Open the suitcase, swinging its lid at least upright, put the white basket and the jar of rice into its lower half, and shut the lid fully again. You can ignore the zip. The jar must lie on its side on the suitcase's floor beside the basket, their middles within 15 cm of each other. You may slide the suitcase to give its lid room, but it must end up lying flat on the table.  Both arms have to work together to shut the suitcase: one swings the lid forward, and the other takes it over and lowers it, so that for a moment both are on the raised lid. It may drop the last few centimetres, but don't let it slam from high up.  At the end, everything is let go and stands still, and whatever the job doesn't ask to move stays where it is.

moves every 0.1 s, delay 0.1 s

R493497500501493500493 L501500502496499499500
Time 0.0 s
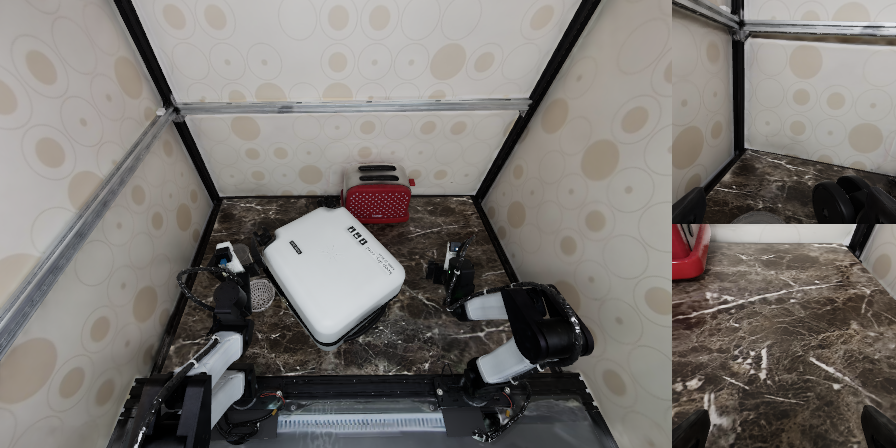C550 R594704377519547586598491483093 L430657363476486596597494523092

R486494499501487500493 L502499505493498497500
R474488498503475499483 L503496510486496494500
R465480498505467499486 L504492514481494491500
R458477498506461499480 L503496517474492489500
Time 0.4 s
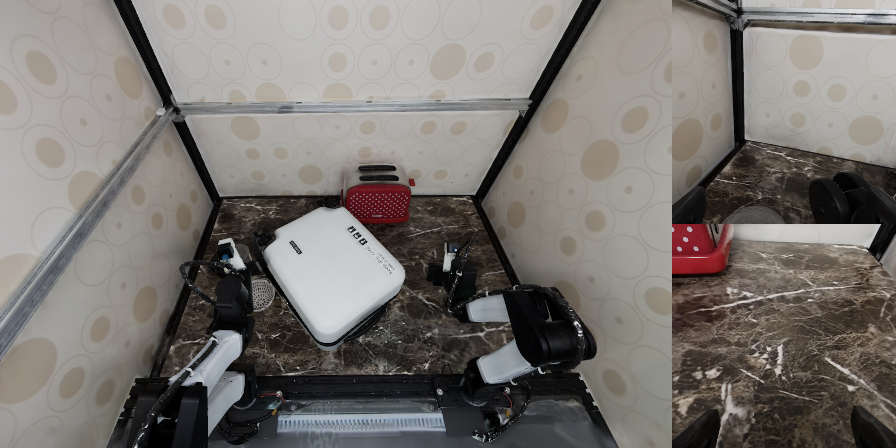C550 R591703376507547588600492496077 L431655365475493597597493524092

R452477497506457498487 L502507516467490488500
R450481494505455498480 L501517515461489487500
R449480493505454498486 L502522513458489487500
R448476495506453498480 L502524510458489487500
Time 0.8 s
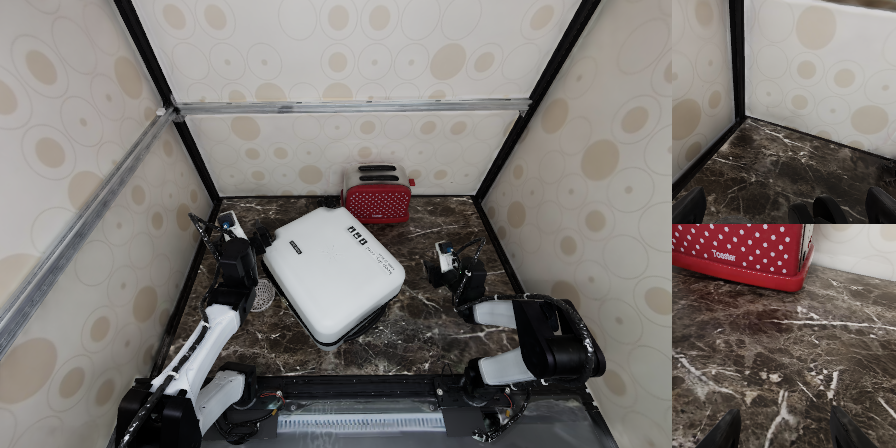C550 R580698376474543587594491533052 L434649374470519593594488532092

R448473495507453499487 L502523506458488487500
R449475492506453499480 L503523503459488487500
R451482488504453499487 L505521501460489487500
R455487485502456499483 L506521497463490488493
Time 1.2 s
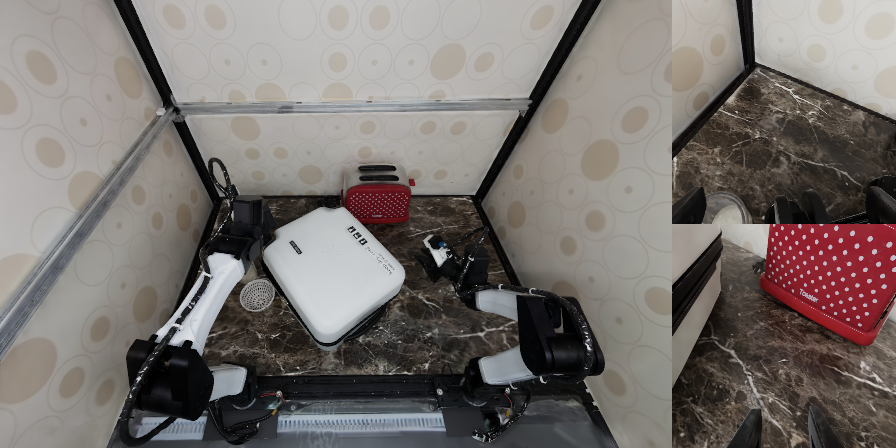C550 R566689377440536571572486568026 L436649383467554577589490545092

R458489484501459499489 L508522494465491488493
R464491483500464499489 L508523491468492489490
R467492483500468500495 L509522491471492490494
R472495482499473500500 L507519489476493492493
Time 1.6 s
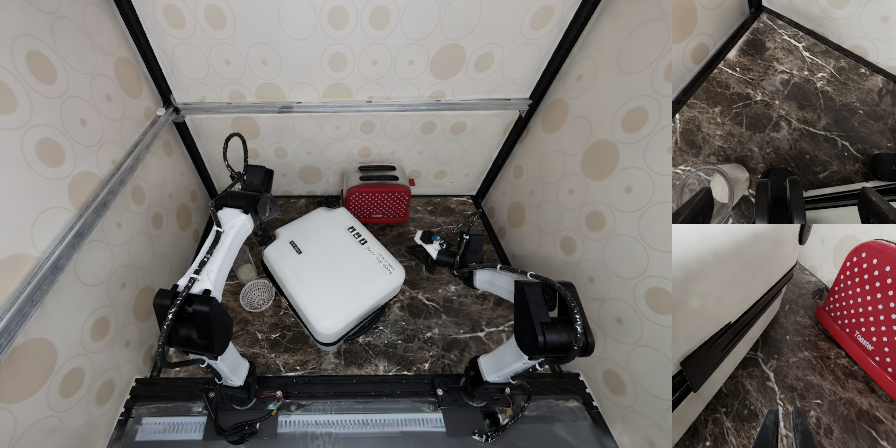C550 R556685378419535547543481588008 L439653388470577556585495553082

R476497483498477501500 L505516488480494494500
R483498485497482501494 L502512487485495496500
R487498487497486501494 L501508489489496497500
R491499489497491501500 L499505490492497498500
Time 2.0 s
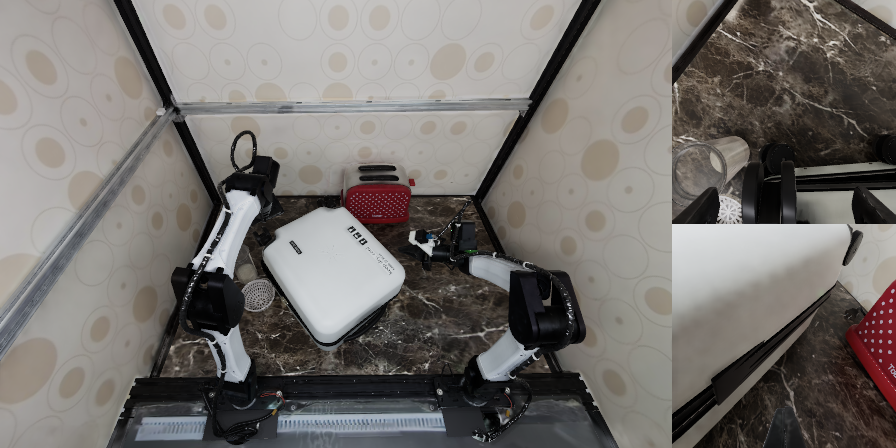C550 R551683376412536531525479594000 L441656388473587541582499557077

R492499490497493502500 L498504492494498499500
R494499492497495502500 L498503494496498500500
R494498494497496502500 L497503495497498500500
R495498495497496502500 L497502496497498500500
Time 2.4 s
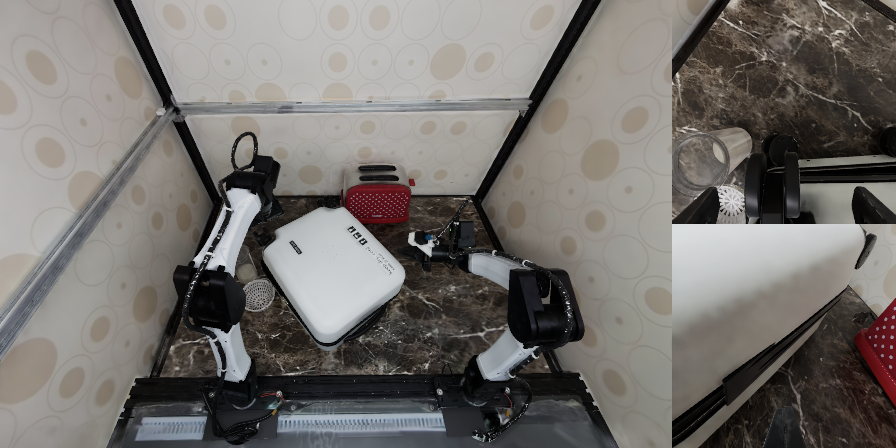C550 R550684375411536528522479595000 L442657387473589538582500558077

R495498495497496502500 L497502497497498500500
R495498495497496502500 L497502497497498500500
R495497496497497502500 L498502497
R495496496497497502500 L497502497
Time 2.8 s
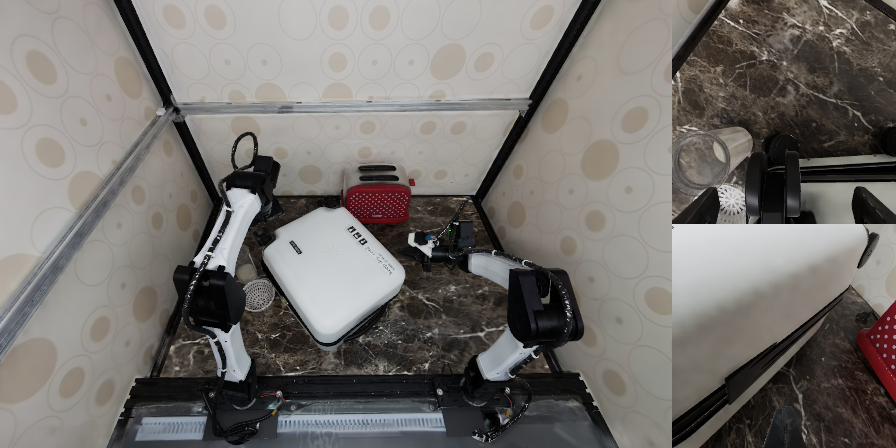C550 R550684375411536527521479596000 L442657387473589537582500558077

R495496496497497502500 L497502497
R495496496498497502500 L497502497
R495496496498497502500 L498502497
R495496496498497502500 L497502497
R495496496498497502500 L497502497
R495496496498497502500 L497502497
R496497497498497502500 L497502497
R497498498498498501500 L498502497
R499499498 L498501498
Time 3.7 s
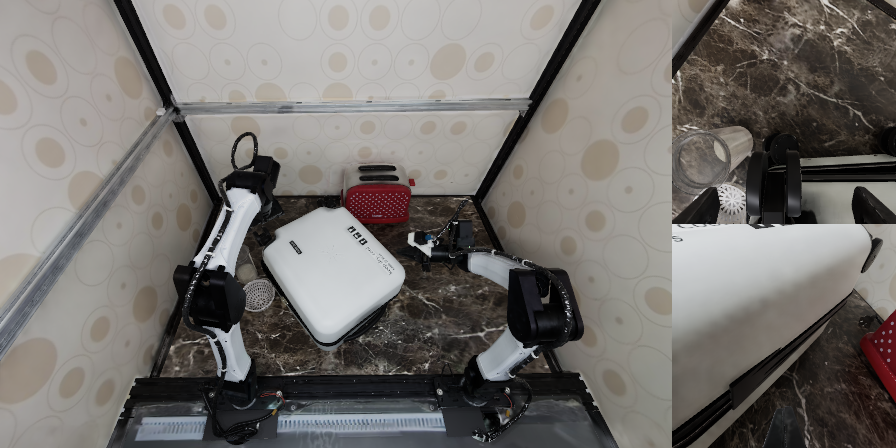C550 R549683374410535525519480596000 L442657387473589537581500558077

R499501498 L499501499
hold
hold
hold
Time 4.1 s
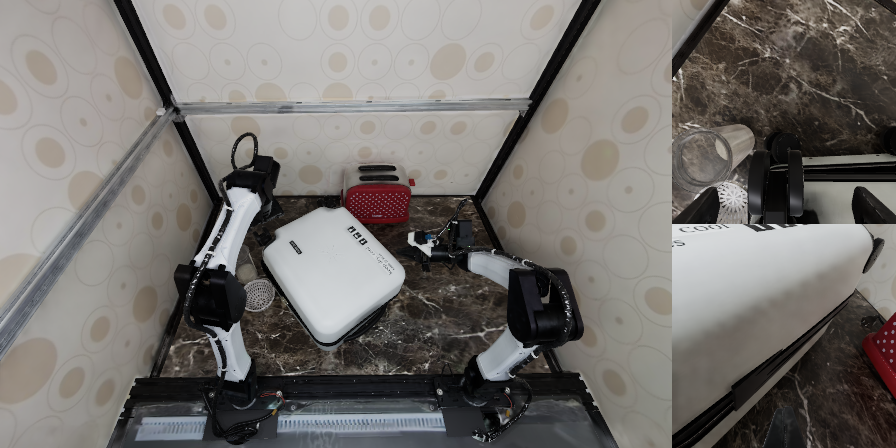C550 R549683374410535525519481596000 L441658386473589536581501559077

hold
L498505498496500497500
L498510497492500495500
L498520495486500490500
L500529492480501486500
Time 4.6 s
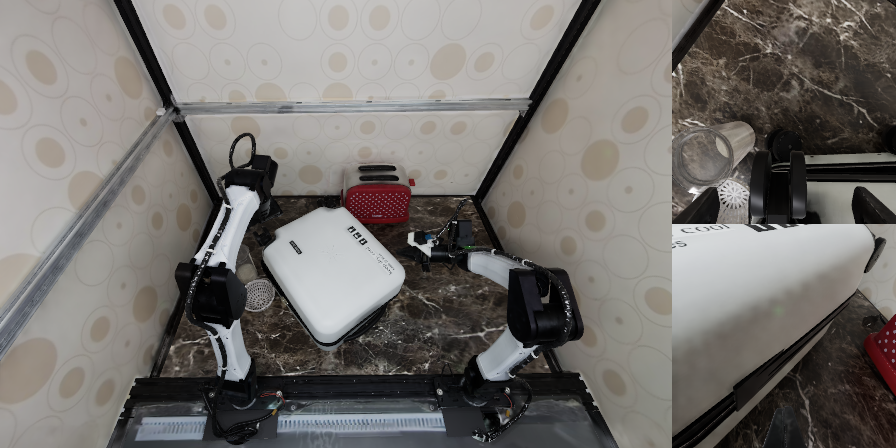C550 R548683373410535524519482597000 L440659387475591532580501560077

L502534492482502488500
L503535492486503491500
L505526493492504495500
L504519496496504497500
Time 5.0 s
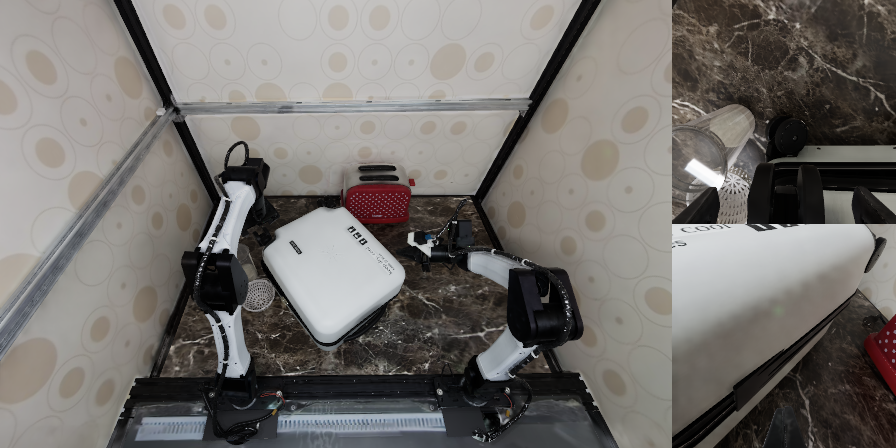C550 R548683373410535524519482597000 L439668386485597517579501562077

L503511499499503498486
L502506501500502499486
R499495495 L501503500501502499460
R497491490 L501502499500502500467
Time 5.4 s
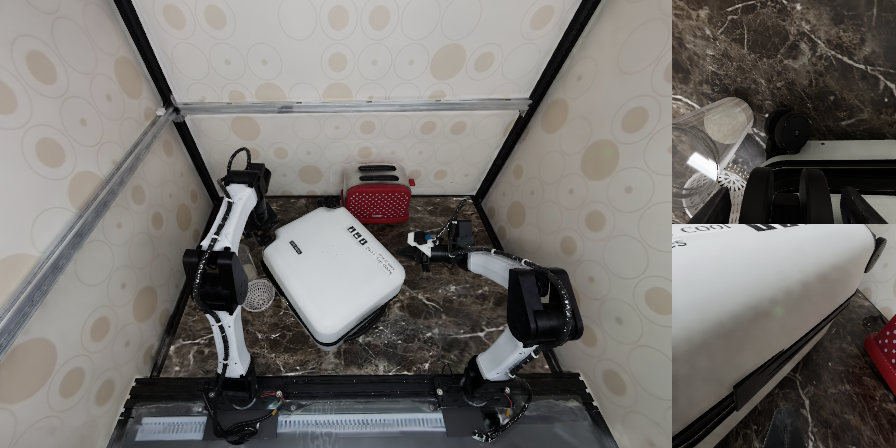C550 R548683373410535524519482597000 L439672386487598515580501561056

R492491486 L501503499500502500483
R489492483 L501503499500502500487
R489496478501502500500 L507503501500504499488
R492500476502504500500 L513503502499506499488
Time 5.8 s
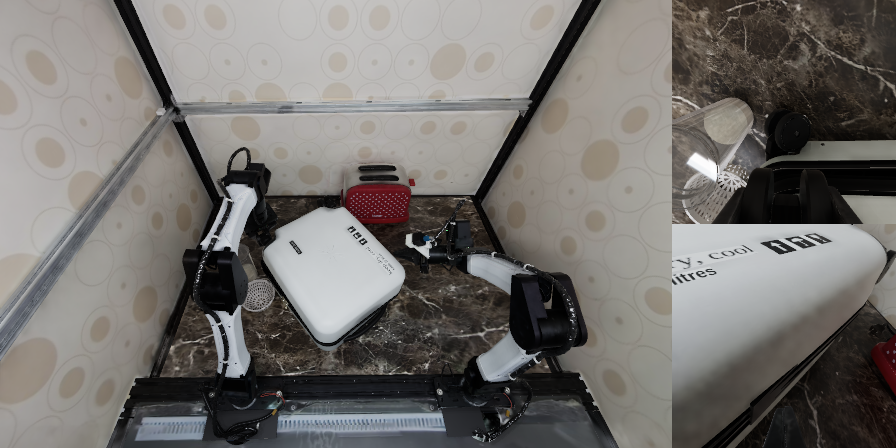C550 R545681369409534522516482597000 L439672386487598515580502561043

R497500475502508500500 L520503504499508499490
R500498477503510500500 L525503507500511499490
R504497477503512500500 L531503509500514500490
R503497474501512500500 L536503510500516500490
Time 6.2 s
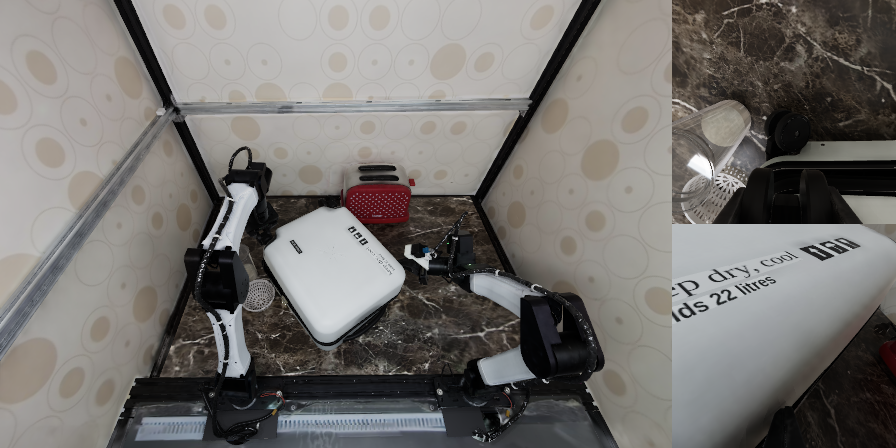C550 R544681362410535528522480595000 L440672387487598516581502559043

R502498470500511501500 L538503510500517500490
R501499469499511502500 L539503510500517499490
R499500470499511502500 L539503509500517499490
R498500470498510502500 L539503508500517499490
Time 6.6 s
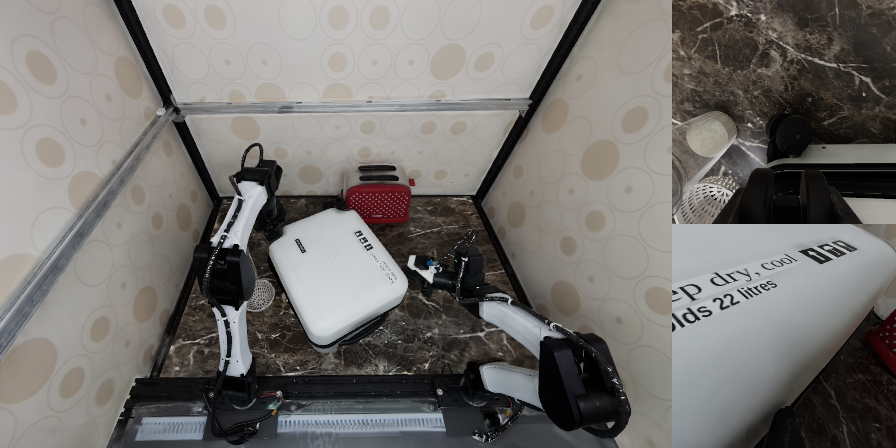C550 R547681354416535541534477591000 L447672391486597519588503548043

R497500473498510502500 L538504507500516498490
R497501475498509502500 L538504505500515498490
R497503478497508502500 L536504504499514498490
R497505481497506502500 L535504503499513497490
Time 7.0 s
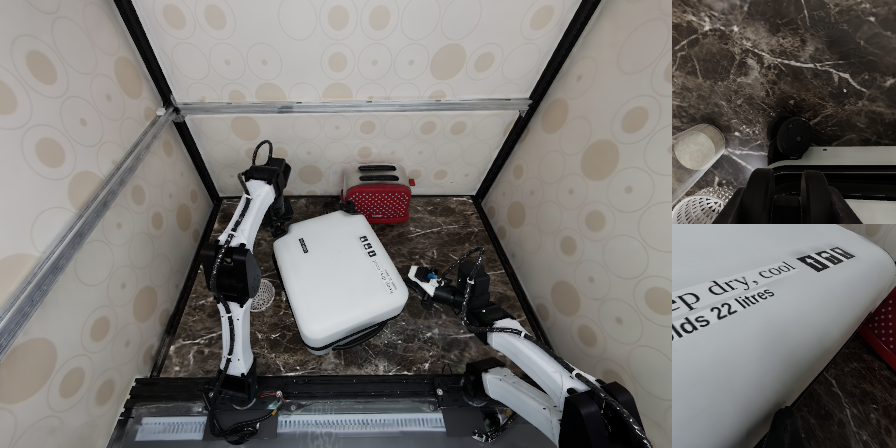C550 R547679346421534550544475586000 L452672395487597522593504538043

R497506487497504502500 L531504500499510497490
R497506491497502502500 L526504497498507497490
R497506494497500502500 L524504496498506497490
R498504494 L523504495498506496490
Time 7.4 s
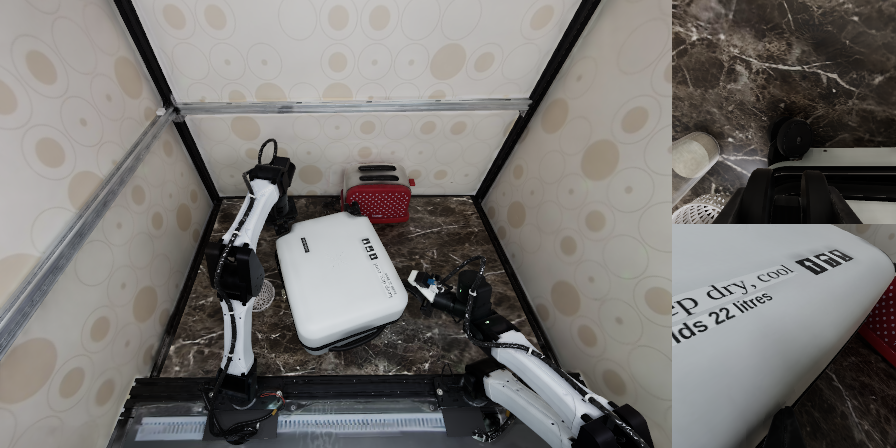C550 R547679343423534554549476584000 L454672396488596523594504533043

R498504494 L523504495498505496490
R497504494 L523504495498505496490
R497504494 L523504495498506496490
R498504494 L523504495498506496490
R498504494 L523504495498505496490
R497504494 L523504495498505496490
R497504494 L523504495498505496490
R497504494 L523504495498506496490
R498504494 L523504495498505496490
R498503494 L522504495498505497490
R497504494 L522504495498505496490
R497504494 L521504495498505496490
R498504494 L521504495498505497490
R497503494 L521504495498505496490
R497503494 L521504494498505496490
R497504494 L521504494497505496490
R498504494 L521504494497505496490
R497504494 L521504495498505496490
R497504494 L521504495498505496490
R497504494 L521504495498505496490
R498503494 L521504494497505496490
R498503495 L512503496498503498523
R498504497 L503501498500501499523
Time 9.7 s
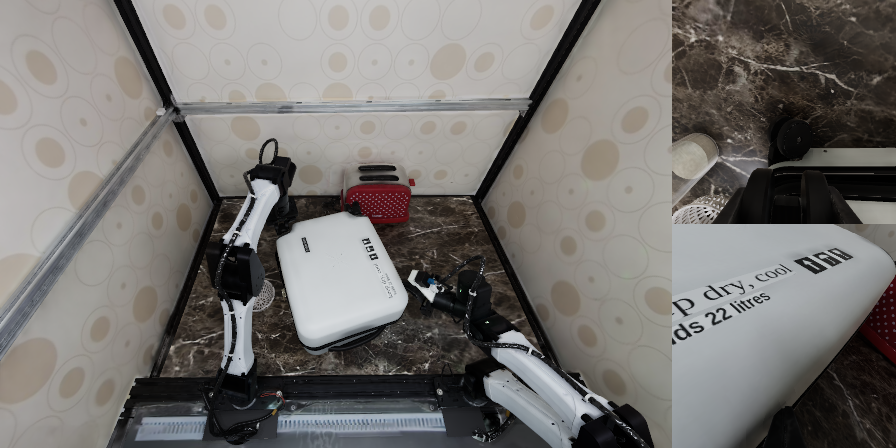C550 R547679343423534554549477584000 L455672397488596524595504532046

R498505498 L499498501500500500540
R498503499 L488496505501498501524
R499503500 L497493511506499492513
R499502500500497502500 L504492517510500482500
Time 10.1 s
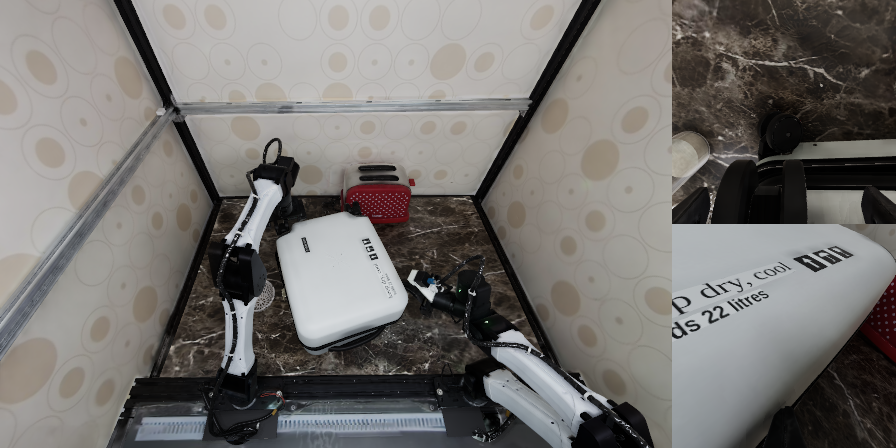C550 R546680344423535554549478584000 L458671397491597524595501530088

R499500500501497502500 L504491514513500473500
R500499501501497502500 L502482510516499468500
R500498502502497501500 L500470507520499466500
R500497503502498501500 L501463510523498465500
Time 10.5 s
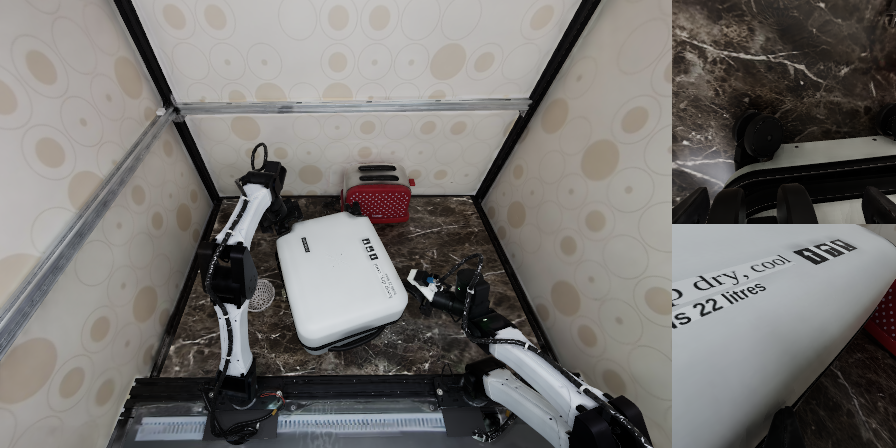C550 R546681344422536552548480585000 L457675397513596526592479533088

R501495503503498501500 L503467511523499465500
R501492504504498501500 L505473511522499465500
R501491505504498501500 L505477511522500466500
R501491507504499501500 L506477512523500466500
